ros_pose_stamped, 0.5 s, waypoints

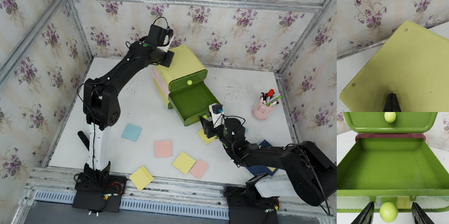R 300 -112 121, 82 48 -31, 51 -86 1, 48. L 526 88 240, 68 -27 -68, -37 -93 -1, 0. Camera -196 28 875, 56 3 -83, 9 -100 2
right_pose: {position: {x: 0.2999, y: -0.1120, z: 0.1207}, orientation: {x: -0.781, y: -0.215, z: -0.566, w: 0.152}}
right_gripper: {position: 0.0482}
left_pose: {position: {x: 0.5262, y: 0.0878, z: 0.2398}, orientation: {x: 0.900, y: -0.176, z: 0.392, w: 0.072}}
left_gripper: {position: 0.0000}

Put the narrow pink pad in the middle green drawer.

right_pose: {position: {x: 0.2076, y: -0.1264, z: 0.0805}, orientation: {x: -0.839, y: -0.296, z: -0.436, w: 0.136}}
right_gripper: {position: 0.0719}
left_pose: {position: {x: 0.5215, y: 0.0894, z: 0.2262}, orientation: {x: 0.908, y: -0.180, z: 0.370, w: 0.072}}
left_gripper: {position: 0.0006}
